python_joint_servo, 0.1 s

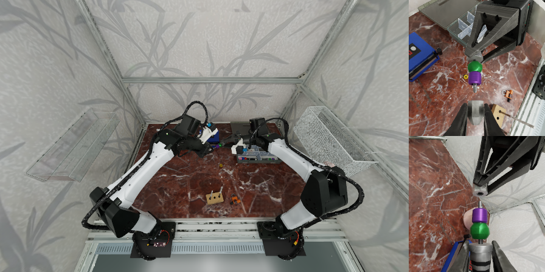R joints 17 97 77 -22 -66 -98, 346 -39 259, 2 97 -26, 52 21 83, 24. L joints -33 89 92 -54 24 8, 301 29 278, 27 -65 -71, -79 -57 23, 18. Camera -45 55 798, 63 1 -77, 0 -100 -1
right.servo_j([0.297, 1.696, 1.345, -0.384, -1.160, -1.719])
right.gripper.move(0.024)
left.servo_j([-0.579, 1.545, 1.607, -0.937, 0.412, 0.133])
left.gripper.move(0.018)

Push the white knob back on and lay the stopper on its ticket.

right.gripper.move(0.000)
left.servo_j([-0.581, 1.560, 1.621, -0.955, 0.405, 0.134])
left.gripper.move(0.000)
